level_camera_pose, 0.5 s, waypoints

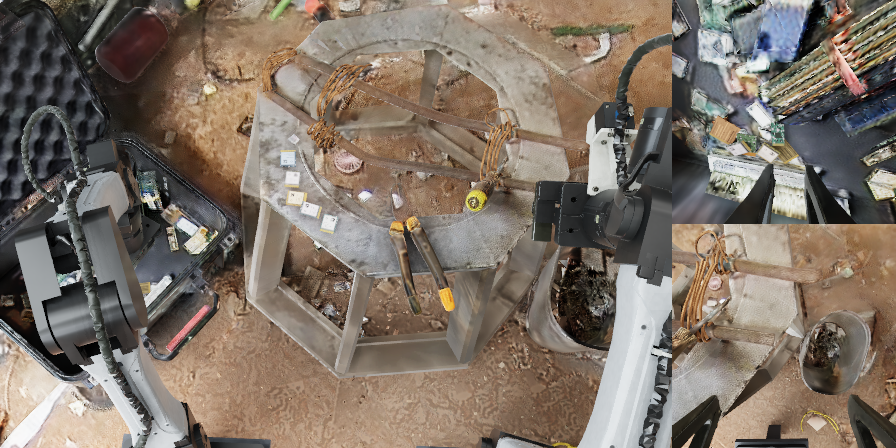R 276 686 310, 2 88 48, 100 1 -6, 93. L -337 1014 364, -20 98 -10, 46 18 87, 23. Camera 1096, 0 92 39, 100 0 0
R569672328502588548600501494093 L416753341480598490546518587023

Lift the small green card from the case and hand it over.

R569672327 L415755339481597486546521586023
